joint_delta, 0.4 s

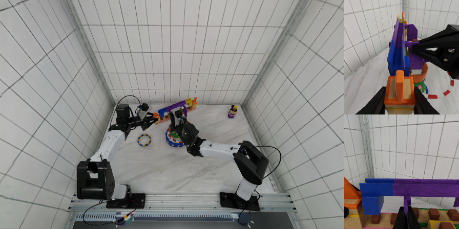R joints 57 103 62 45 23 -3, 387 65 285, 88 47 7, 47 -88 2, 4. L joints -1 81 59 -6 57 26, 373 158 277, 47 -85 -26, -88 -48 -3, 31. Camera -129 61 893, 65 0 -76, 0 -100 0

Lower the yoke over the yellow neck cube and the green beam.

R501516481576501503496 L500500500500500500469
